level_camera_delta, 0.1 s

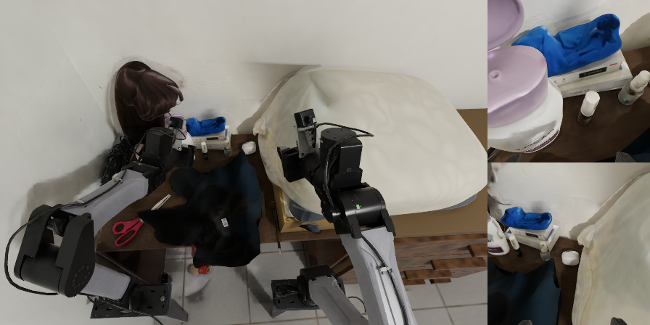R 117 502 376, -31 47 83, 94 0 35, 49. L -181 689 510, 21 58 78, 97 -4 -23, 60. Camera 849, 1 83 55, 100 -1 0

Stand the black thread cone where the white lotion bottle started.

R500500500500500500501 L435505441492499504517
